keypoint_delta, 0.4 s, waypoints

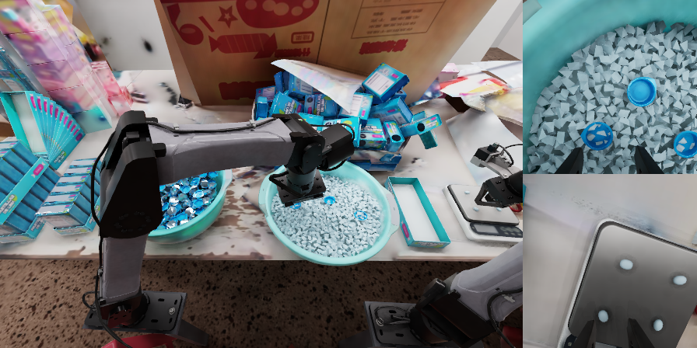R 574 493 335, 1 96 28, 98 -7 20, 28. L 80 462 331, 9 96 26, 97 -14 19, 44. Camera 562, -3 74 67, 100 4 0

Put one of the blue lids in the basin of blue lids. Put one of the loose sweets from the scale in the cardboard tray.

R498507497497498500488501499 L500508500486503501494497502
